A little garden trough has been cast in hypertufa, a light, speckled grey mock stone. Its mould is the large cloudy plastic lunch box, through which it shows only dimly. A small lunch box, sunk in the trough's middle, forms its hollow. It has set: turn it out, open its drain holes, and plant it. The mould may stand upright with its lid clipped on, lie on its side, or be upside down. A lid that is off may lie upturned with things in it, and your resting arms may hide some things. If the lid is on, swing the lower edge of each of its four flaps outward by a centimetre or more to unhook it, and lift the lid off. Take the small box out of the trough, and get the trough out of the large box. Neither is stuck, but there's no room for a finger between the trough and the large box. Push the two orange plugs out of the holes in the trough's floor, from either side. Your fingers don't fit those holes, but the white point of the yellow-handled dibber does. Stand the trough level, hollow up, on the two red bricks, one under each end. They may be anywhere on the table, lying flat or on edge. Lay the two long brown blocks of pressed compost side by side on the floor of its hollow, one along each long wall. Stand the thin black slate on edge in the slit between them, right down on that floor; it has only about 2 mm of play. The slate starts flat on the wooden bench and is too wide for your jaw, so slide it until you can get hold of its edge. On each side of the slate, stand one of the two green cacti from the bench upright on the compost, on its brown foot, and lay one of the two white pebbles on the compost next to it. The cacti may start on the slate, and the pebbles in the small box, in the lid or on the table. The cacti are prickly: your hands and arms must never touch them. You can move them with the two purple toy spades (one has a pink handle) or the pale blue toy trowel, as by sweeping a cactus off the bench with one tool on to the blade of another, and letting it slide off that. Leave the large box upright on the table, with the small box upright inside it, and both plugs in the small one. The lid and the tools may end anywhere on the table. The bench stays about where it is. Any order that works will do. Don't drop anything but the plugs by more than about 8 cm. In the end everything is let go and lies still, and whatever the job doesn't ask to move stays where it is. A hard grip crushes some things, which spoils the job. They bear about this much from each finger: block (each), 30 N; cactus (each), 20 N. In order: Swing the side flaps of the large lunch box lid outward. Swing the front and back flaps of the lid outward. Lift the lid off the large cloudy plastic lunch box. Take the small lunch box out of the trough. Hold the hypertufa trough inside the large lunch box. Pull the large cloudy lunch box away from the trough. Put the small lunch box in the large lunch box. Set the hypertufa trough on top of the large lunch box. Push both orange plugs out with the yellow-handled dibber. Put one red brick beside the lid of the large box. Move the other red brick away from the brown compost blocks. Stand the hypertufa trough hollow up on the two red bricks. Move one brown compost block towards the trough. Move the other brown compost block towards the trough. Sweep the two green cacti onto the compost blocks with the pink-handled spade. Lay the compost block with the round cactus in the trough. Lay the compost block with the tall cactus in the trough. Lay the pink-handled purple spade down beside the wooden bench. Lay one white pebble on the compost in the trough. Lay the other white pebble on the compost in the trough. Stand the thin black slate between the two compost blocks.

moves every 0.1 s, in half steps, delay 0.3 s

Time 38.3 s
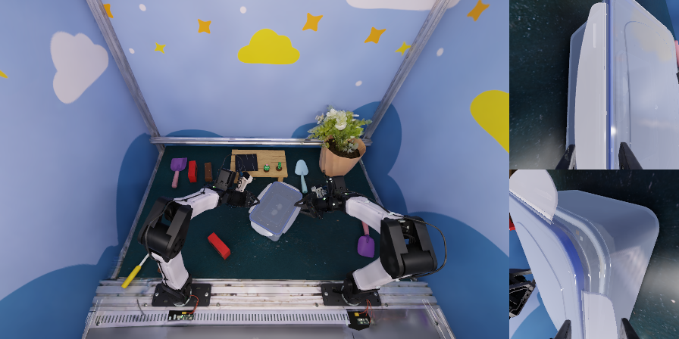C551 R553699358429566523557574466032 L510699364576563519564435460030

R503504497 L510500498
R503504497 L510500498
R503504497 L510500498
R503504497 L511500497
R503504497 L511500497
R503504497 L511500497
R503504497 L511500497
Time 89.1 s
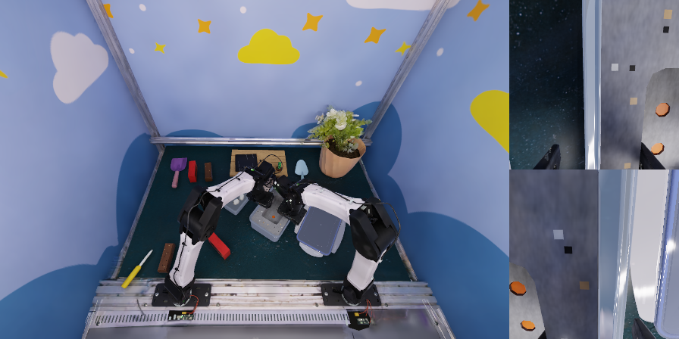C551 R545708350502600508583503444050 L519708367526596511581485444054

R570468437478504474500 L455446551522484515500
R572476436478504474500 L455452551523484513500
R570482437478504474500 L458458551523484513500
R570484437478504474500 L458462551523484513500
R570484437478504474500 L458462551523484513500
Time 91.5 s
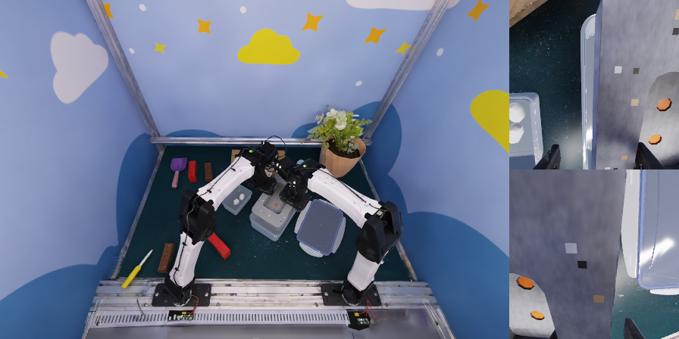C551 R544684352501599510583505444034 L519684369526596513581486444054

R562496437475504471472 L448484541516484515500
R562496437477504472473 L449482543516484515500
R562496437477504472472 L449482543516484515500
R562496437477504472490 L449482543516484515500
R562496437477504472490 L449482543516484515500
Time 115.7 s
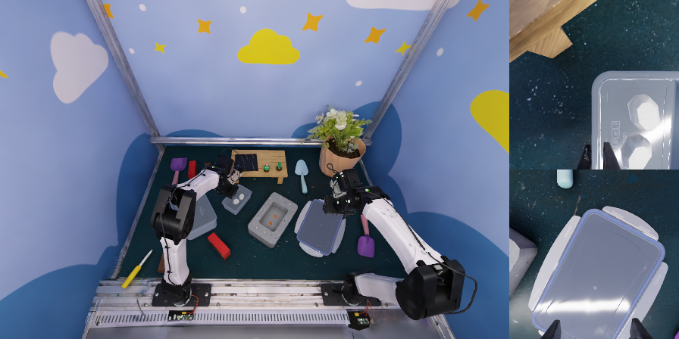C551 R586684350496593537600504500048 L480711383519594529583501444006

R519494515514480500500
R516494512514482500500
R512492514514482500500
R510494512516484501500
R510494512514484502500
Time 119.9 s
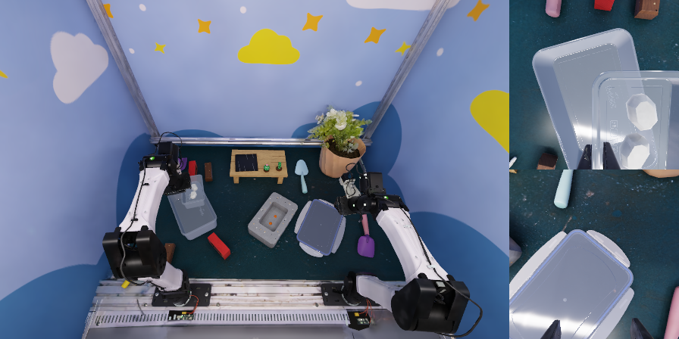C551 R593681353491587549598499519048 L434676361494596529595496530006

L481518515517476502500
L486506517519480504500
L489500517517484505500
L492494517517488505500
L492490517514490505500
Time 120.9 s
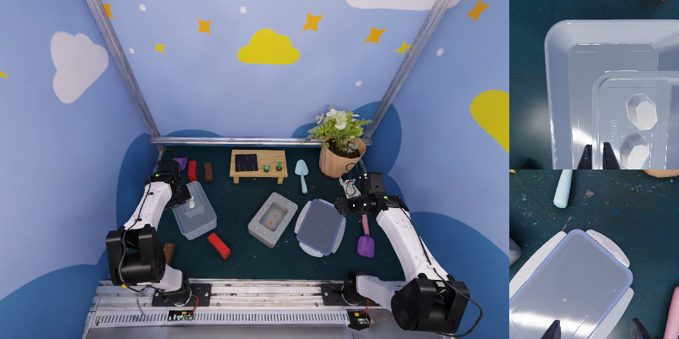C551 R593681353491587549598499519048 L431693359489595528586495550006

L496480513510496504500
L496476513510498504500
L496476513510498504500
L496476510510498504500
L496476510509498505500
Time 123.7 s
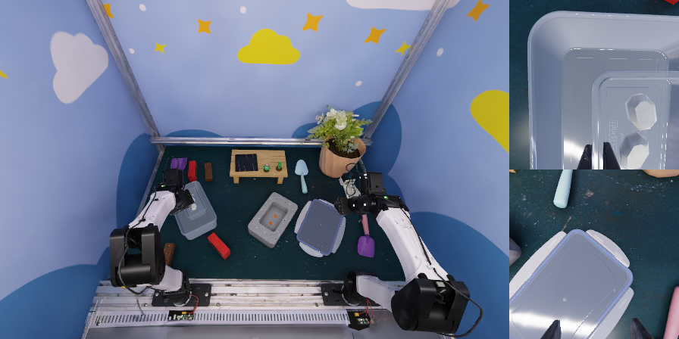C551 R593681353491587549598499519048 L431703360486593535585493552006

L507546493
L507542490494500497500
L507538490494500497500
L507532490494500497500
L507530490494500497514
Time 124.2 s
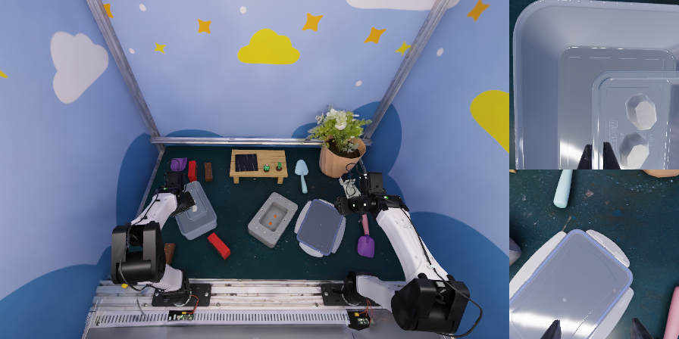C551 R593681353491587549598499519048 L431706361486592535585493552006

L507530487493500496512
L507532484491500497508
L507528484491500497500
L505520489494502497500
L503508494
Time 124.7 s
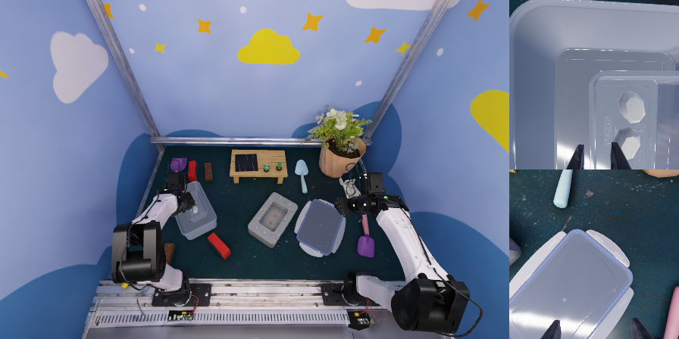C551 R593681353491587549598499519048 L431708361486592536585492553018

hold
hold
hold
hold
L499466499
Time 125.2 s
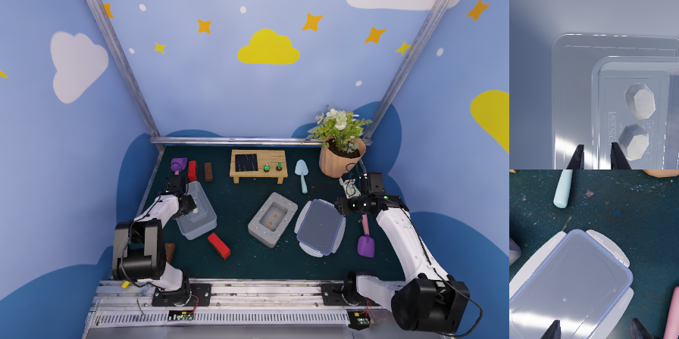C551 R593681353491587549598499519048 L432710359487593534585493552018

L499432499
L510404501
L521384506504504501500
L545404499501516501506
L566430488496526502506
L563454482494526503500
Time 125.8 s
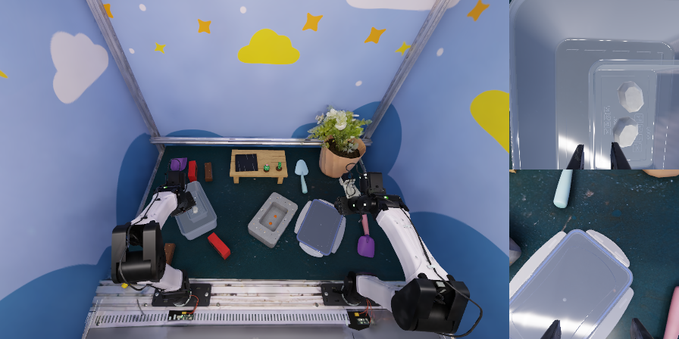C551 R593681353491587549598499519048 L433700361488593535585492551018

L566456485497528503506
L569450491500530503506
L572446496504530501500
L576446500506532503506
L578450499506532503506
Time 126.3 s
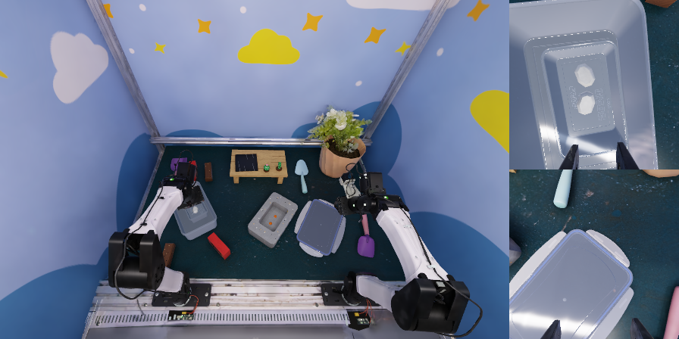C551 R593681353491587549598499519048 L446692360494594534593493535029

L574454498504530501500
L576464498504530501505
L578476499503532503505
L578486499502530504500
L579496503502532504506
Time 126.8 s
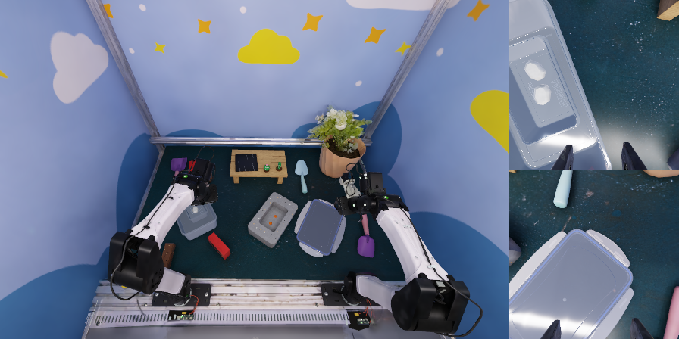C551 R593681353491587549598499519048 L463685360502592538599492514036

L581502505503532503506
L575504508506530503500
L581506513507532501506
L584506516508532500506
L585504517510532498500
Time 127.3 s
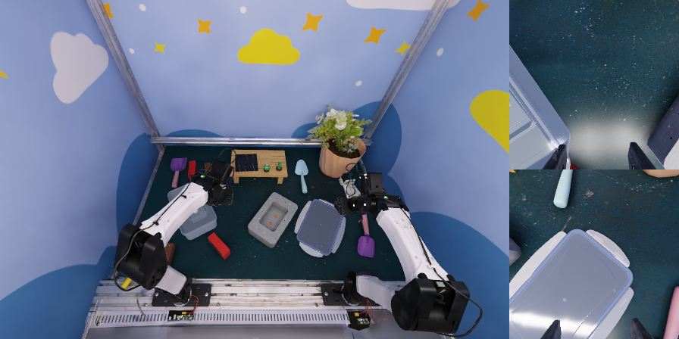C551 R593681353491587549598499519048 L479688358508593535600495493044

L588506517510532498500
L591506517510534495500
L590504518510532495500
L588506517508532497500
L585504517508532497500
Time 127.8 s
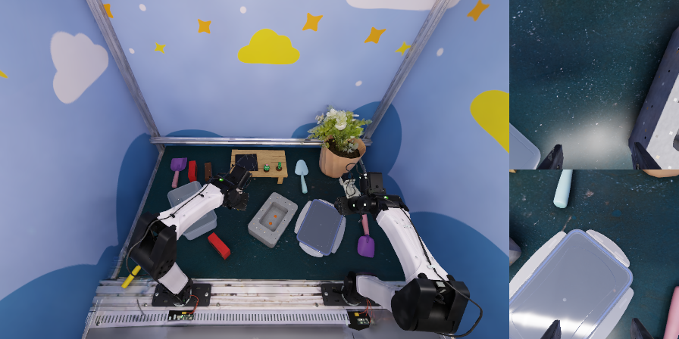C551 R593681353491587549598499519048 L496694358514593534595496470050

L578502516508530497500
L567500513508524497500
L554500512507520496500
L544500511507516496500
L537502513507512496500
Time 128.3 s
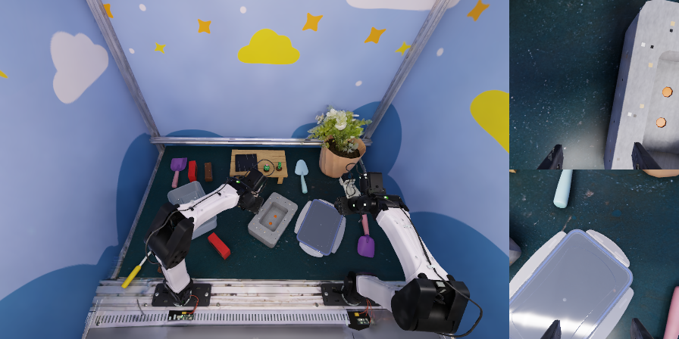C551 R593681353491587549598499519048 L508698358520593532589497454050

L533500512507510496500
L533500512506510497500
L530500509506508497500
L530500509503508497500
L530498509504508496500
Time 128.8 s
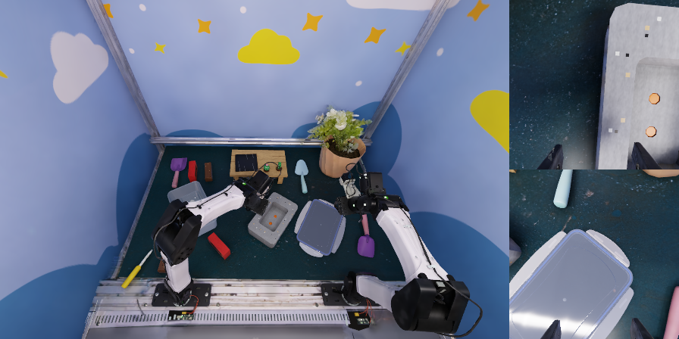C551 R593681353491587549598499519048 L513700359522592532586497448050

L526494511504508496500
L522490509506506497500
L519488509506504497500
L517488508506504497500
L516488509
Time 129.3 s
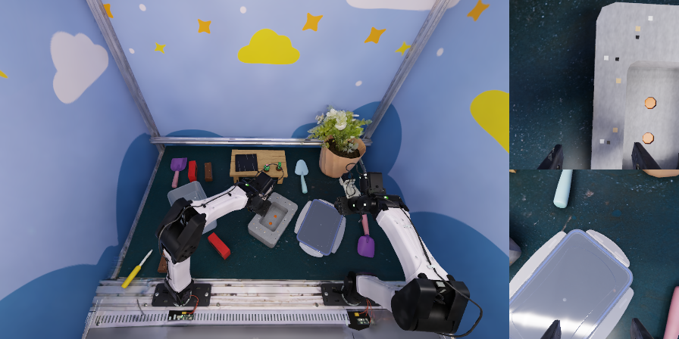C551 R593681353491587549598499519048 L515702359523592531584497446050

L514490508
L513492507
L510494504
L506496503
hold
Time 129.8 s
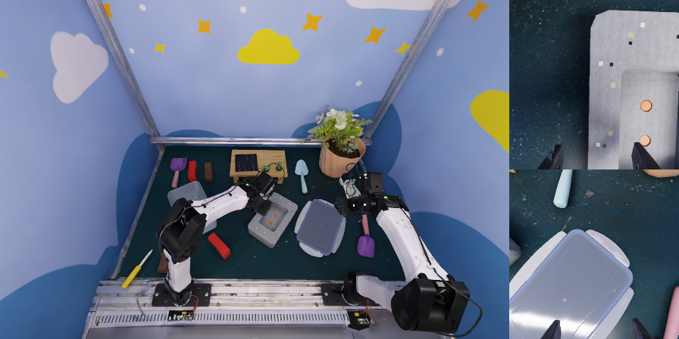C551 R593681353491587549598499519048 L517701360525591532583497444050

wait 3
L500518500
L500532500
L500534500
L496540496
L494538495
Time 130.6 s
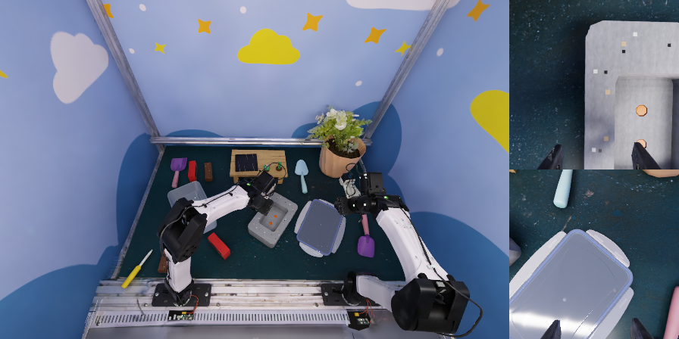C551 R593681353491587549598499519048 L518701361526591533583497444050

L494538495
L494532495
L493530493
L493530493
L491532492
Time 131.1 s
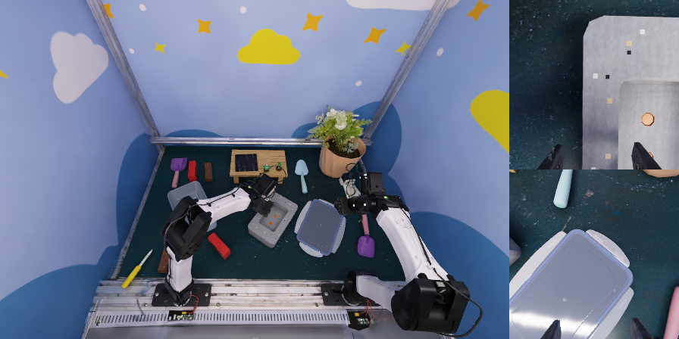C551 R593681353491587549598499519048 L519707361526591533583497444050

L493532490
L491526492
L491520492
L493516490
L493516490
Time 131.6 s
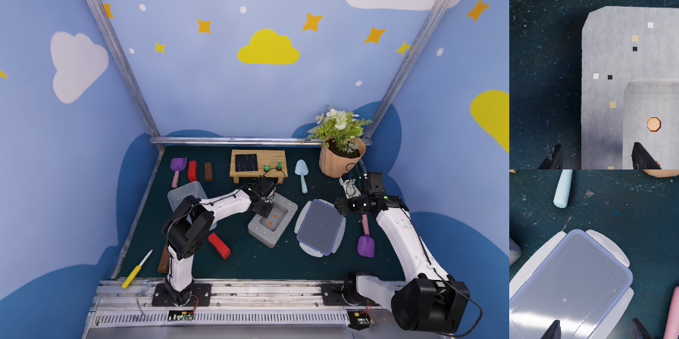C551 R593681353491587549598499519048 L519709361526591534583497444050

L490516490494498503460
L491516489494498503460
L490516490496498504470
L488516492496498504474
L488514492496498504474
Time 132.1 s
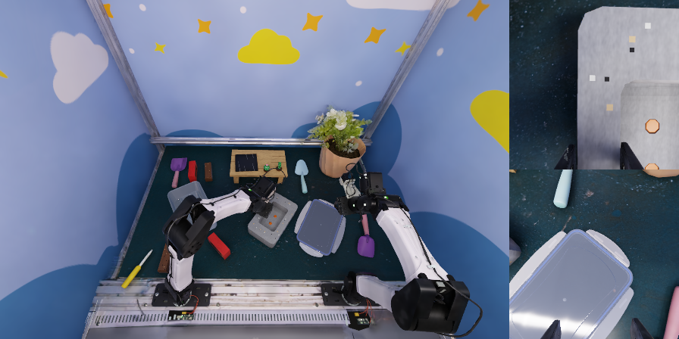C551 R593681353491587549598499519048 L519710361527590533583496444028

L488514492496498504474
L488516492
L488516492
L488514492
L488516492
L488516492
L488516492
L488514492
L488516492
L487482491
L486448489
L468416478496502504490
L454384470497508503490
L428364468501514499490
L419348476508518491490
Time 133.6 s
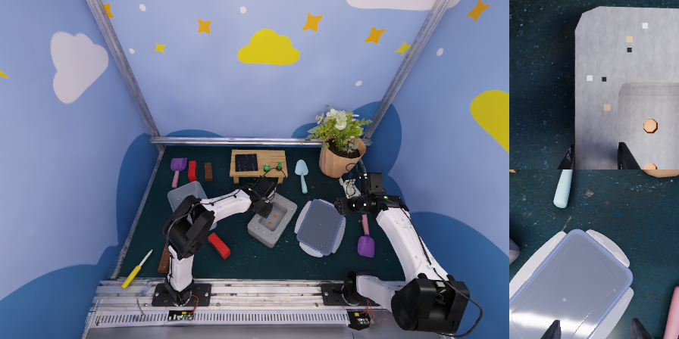C551 R593681353491587549598499519048 L518709360525592531583497444028

L442372495511512486490
L445396497509512487490
L446422493504516490490
L439426492502518489490
L428416498505516486490
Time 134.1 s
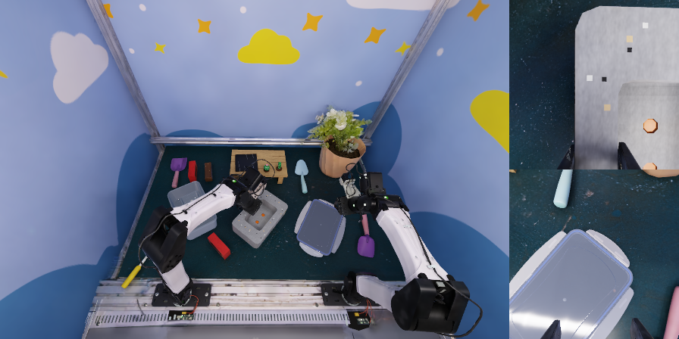C551 R593681353491587549598499519048 L503692356523593530579500439028

L425412501509518484490
L428418501508520486490
L431426501508522486490
L432428505508522486490
L434422509512524484490
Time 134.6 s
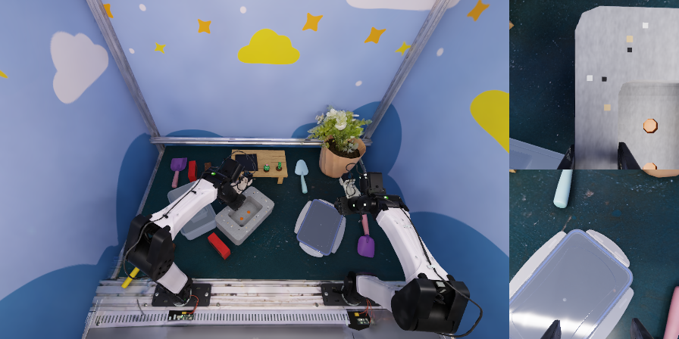C551 R593681353491587549598499519048 L487686356524594525575499434028

L435418516514524483490
L437420518515524484490
L438428516514524483490
L438444516511526486490
L438458516508526486490
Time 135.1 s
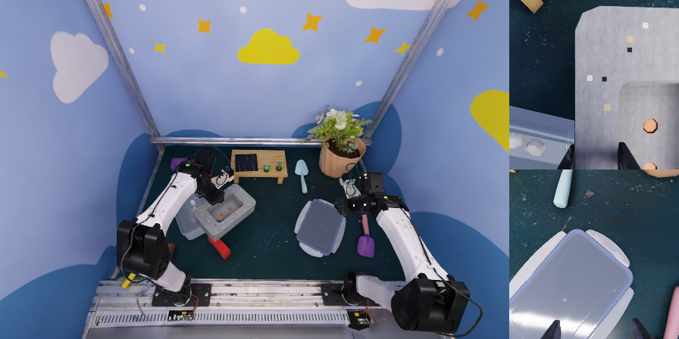C551 R593681353491587549598499519048 L468682359527594522570497428028

L437464518505524486490
L440470520507524484490
L447472521508524486490
L458476518508522486490
L474474514508518486490
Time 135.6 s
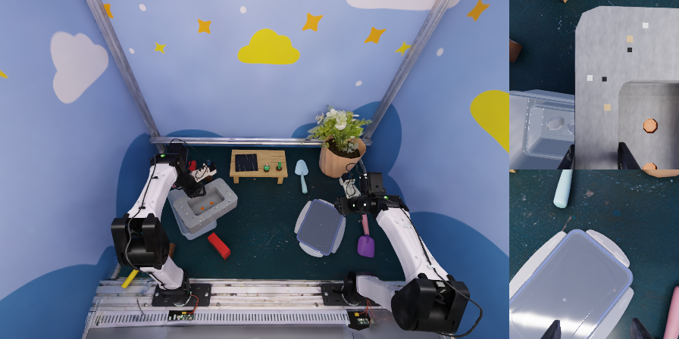C551 R593681353491587549598499519048 L450680365530593520562497422028

L486478509508516486490
L495480506507512484490
L499480504507508484490
L500478506507506484490
L502474507508504486490
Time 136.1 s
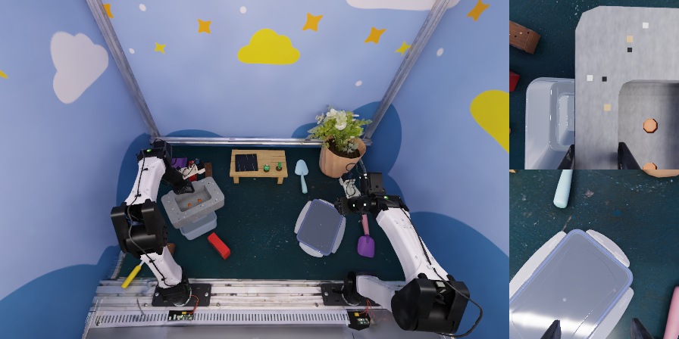C551 R593681353491587549598499519048 L441683369532593518554498416028

L503474508508502486490
L502474510508502486490
L502474510508500486490
L503472508508500486490
L506468508509500487490
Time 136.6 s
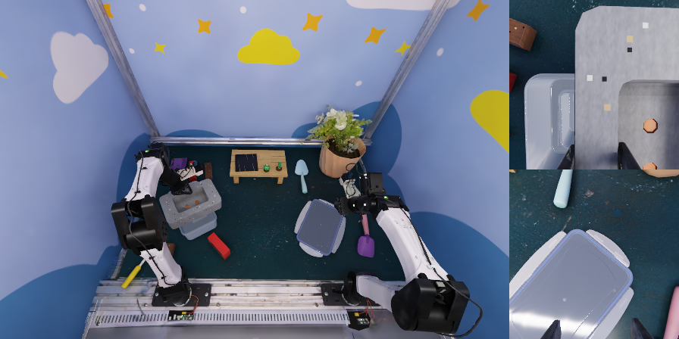C551 R593681353491587549598499519048 L438687369533593516551497414028

L507466507508500488490
L509466505508498488490
L509466505508498488490
L507466504508498488490
L507466504507498490490
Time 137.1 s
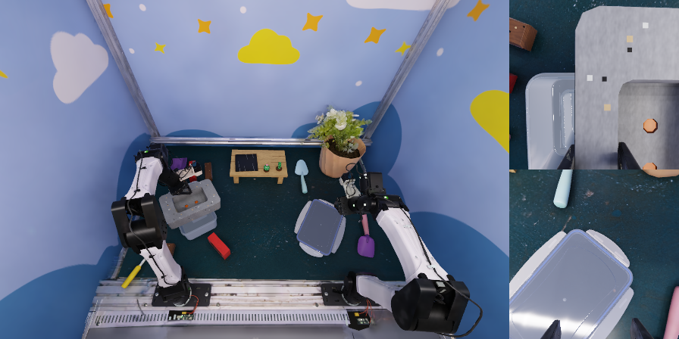C551 R593681353491587549598499519048 L438687370534593517550497414028

L509468503507498490490
L510472501505498491490
L511482494501500493490
L507486493
L503488494
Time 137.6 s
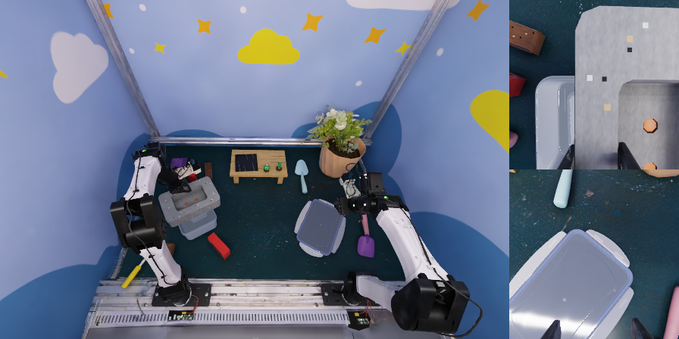C551 R593681353491587549598499519048 L438685372537591520551498414028

L500490497
L499494499
L499494499
L500496500
hold
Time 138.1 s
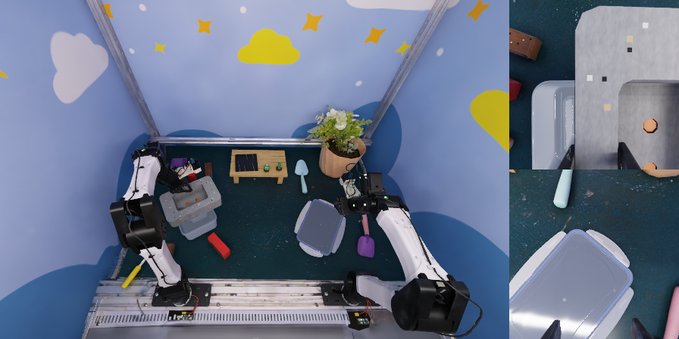C551 R593681353491587549598499519048 L439684371539590519551496414028

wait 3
L500512500
L501518499
L501524499
L503526497
L503526497
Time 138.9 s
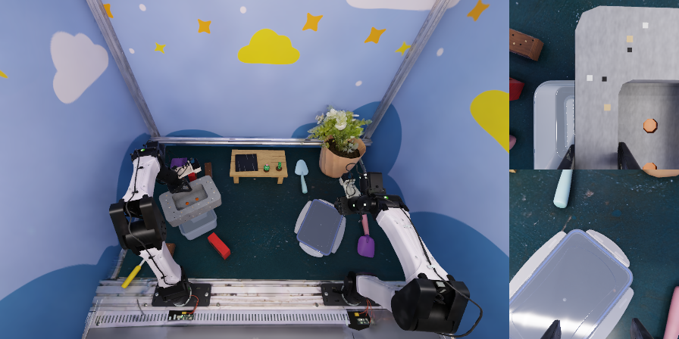C551 R593681353491587549598499519048 L439683371539590520551497414028

L503526497
L503526497
L501522499
L503516500
L503512500
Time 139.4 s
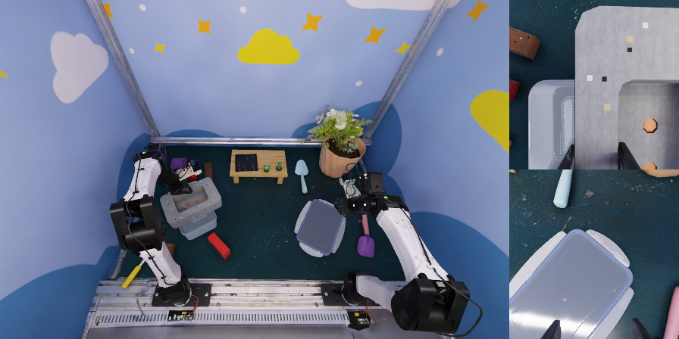C551 R593681353491587549598499519048 L439687370539590520551497414028

L501512499499498501520
L503512497497498500520
L503512497497500500518
L498520496
L497526494494500503500
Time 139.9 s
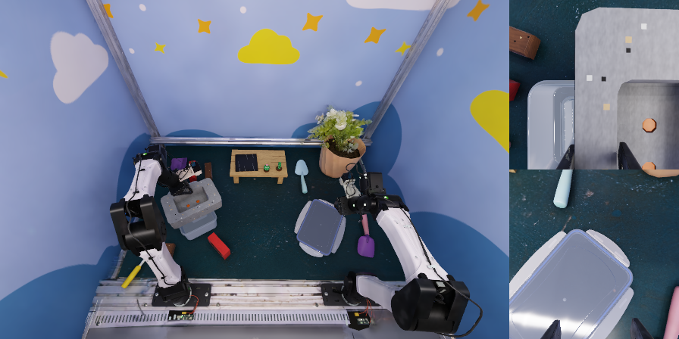C551 R593681353491587549598499519048 L439686370539589521551498414046

L496522496494500503500
L494516500
L493510504
L493508504
L494508503
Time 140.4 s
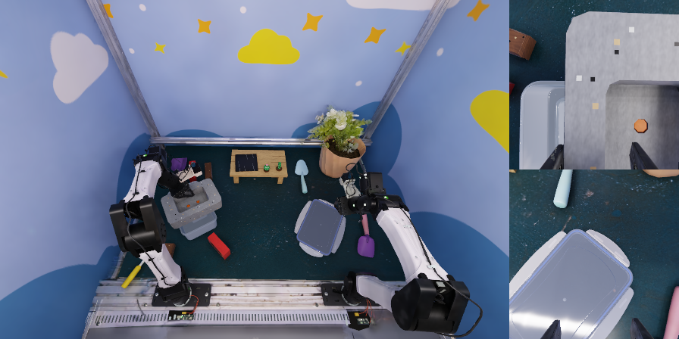C551 R593681353491587549598499519048 L440687369540589520552496414046

L496508502
L497504503
hold
hold
hold
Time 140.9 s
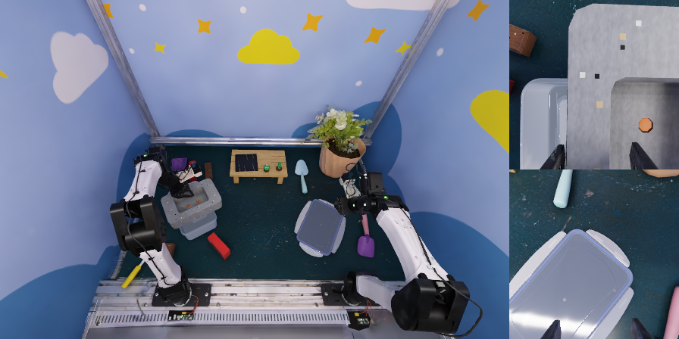C551 R593681353491587549598499519048 L439689369539590519552496415046

hold
hold
hold
hold
hold
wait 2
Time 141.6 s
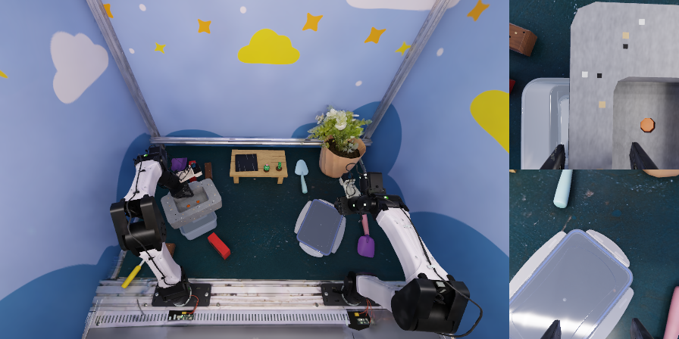C551 R593681353491587549598499519048 L439688370538590520552497415046

L497470494
L495438490
L483430468501490499500
L473442439503480497500
L475464430500478494500
L472468422503476494500
L472472424507474493500
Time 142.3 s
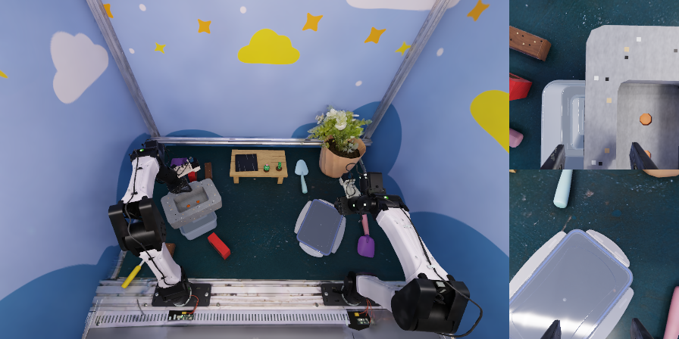C551 R593681353491587549598499519048 L435680368536590524556500417046

L468478420507472493500
L464476422510470493500
L465474426513470493500
L468478426511472491500
L468486423511472491500
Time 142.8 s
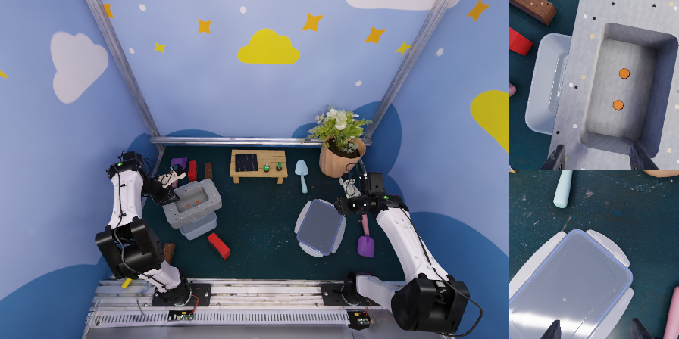C551 R593681353491587549598499519048 L427675354532589533569501428046

L469494422511474491500
L472500424511476491500
L475510427513476493500
L477518429513476493500
L479524431514478494500
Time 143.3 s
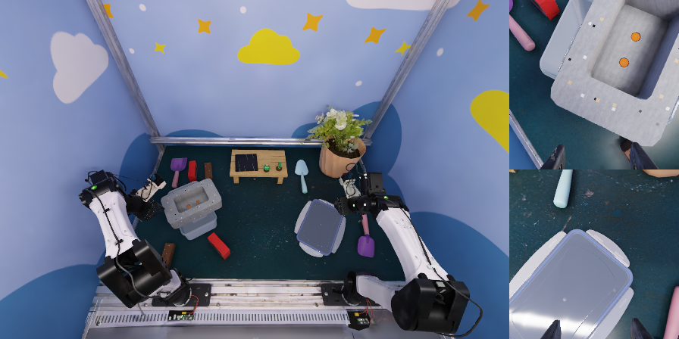C551 R593681353491587549598499519048 L416673340524586545585504447046

L478528436515478495500
L478532438517480497500
L477534443517480497500
L477538446518480498500
L479542447518480501500
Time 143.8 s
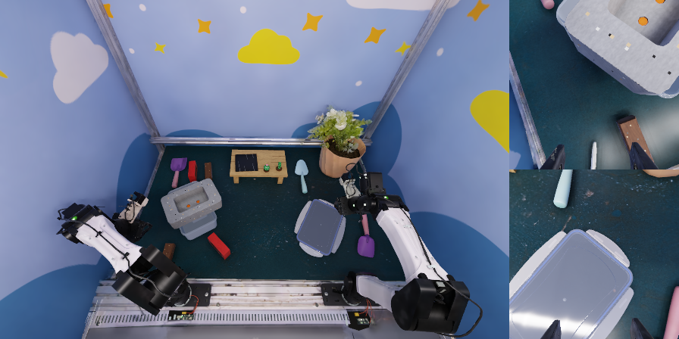C551 R593681353491587549598499519048 L408679324517583553594502467046

L479542450518480501500
L477542451519480504500
L476544453519478504500
L477548454518478501500
L477552454518478501500
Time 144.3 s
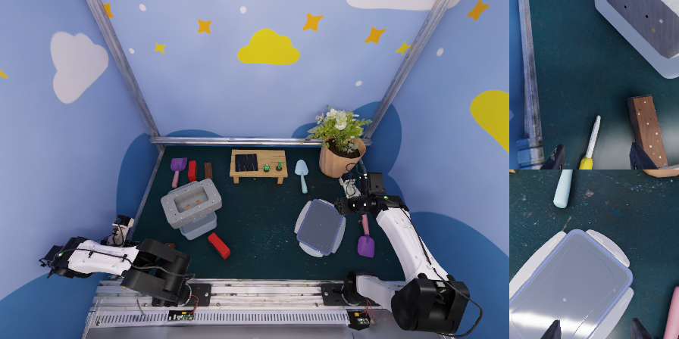C551 R593681353491587549598499519048 L401688311507579561599501487046

L476548458517480502500
L479542464516482504500
L485532475513486504500
L491528483511490505500
L495526490510492504500
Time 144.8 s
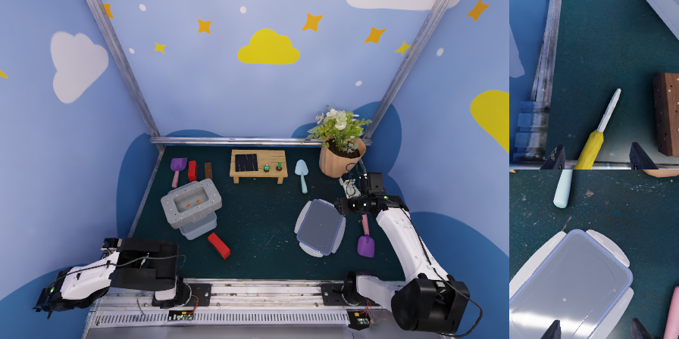C551 R593681353491587549598499519048 L395699299497575566600499506046

L498524493511492502500
L500522497510494501500
L501518499510494501500
L503516500510496501500
L506514500510494501500
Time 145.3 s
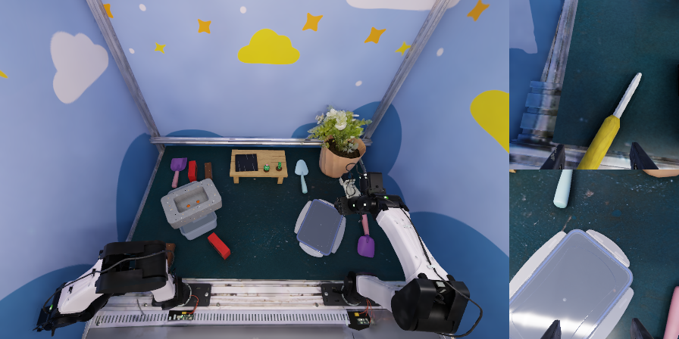C551 R593681353491587549598499519048 L392704295491574567599500512046

L506514500508494500500
L507512501508496500500
L509508505510498498500
L512504508510498498500
L512500511508498500500
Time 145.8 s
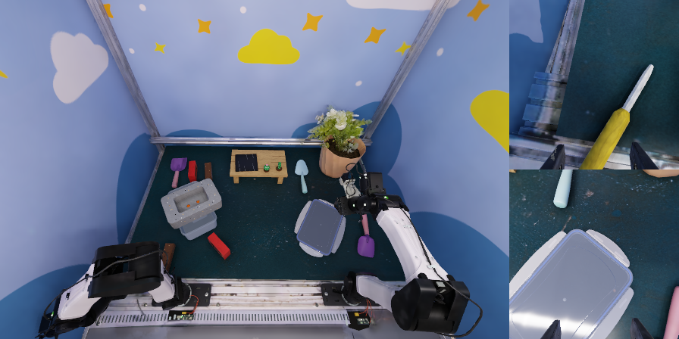C551 R593681353491587549598499519048 L390707293489573567599501515046

L512498511508498500500
L514498511507498498500
L514498511508498497500
L512496508507498498500
L506494505
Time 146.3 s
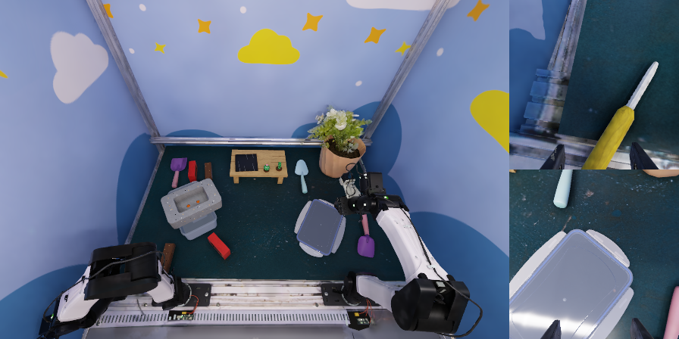C551 R593681353491587549598499519048 L390708293488572568599501516046

L504494504
L504496504
L504500501
L504500501
hold
